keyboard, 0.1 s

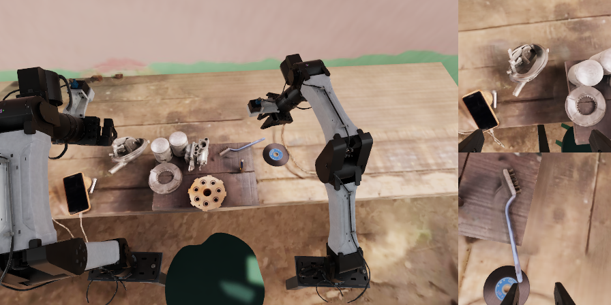R 111 691 520, -53 85 -3, -27 -14 95, 33. L -345 560 381, 3 89 46, 100 -1 -4, 95. Camera 872, 0 86 50, 100 0 0

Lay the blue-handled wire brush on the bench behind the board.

R> x1
